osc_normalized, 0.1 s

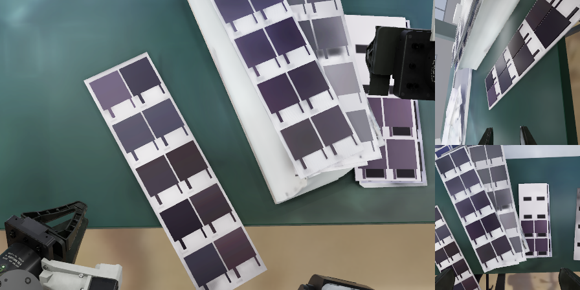R 270 -357 311, 46 -1 -89, -3 -100 0, 92. L 138 -4 80, 66 -63 -41, -55 -4 -83, 25. Camera -11 -6 1021, 25 -18 -95, -4 -98 17

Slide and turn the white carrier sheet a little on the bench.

[0.000, 0.000, 0.000, 0.000, 0.000, 0.000, -1.00, -0.049, -0.061, -0.039, 0.024, -0.050, -0.070, 0.48]
